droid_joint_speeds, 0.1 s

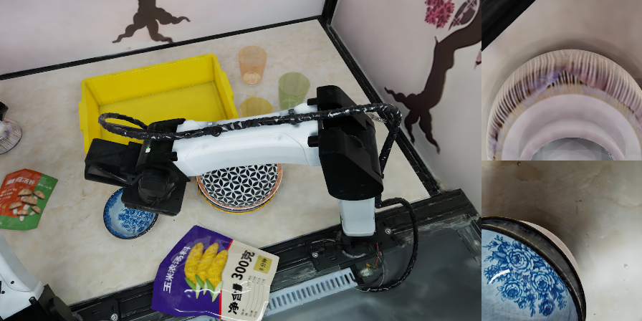R joints 68 110 90 -53 5 91, 174 88 110, 19 24 -95, -37 -88 -30, 45. L joints 14 141 128 -62 -9 -31, 518 464 62, 22 24 -95, 73 -69 0, 69. Camera -112 -12 711, 48 -15 -87, -29 -96 0

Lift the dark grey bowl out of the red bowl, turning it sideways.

[0.00, 0.08, 0.00, 0.00, 0.02, 0.00, 0.51, 0.00, 0.00, -0.01, 0.00, 0.00, 0.00, 0.24]
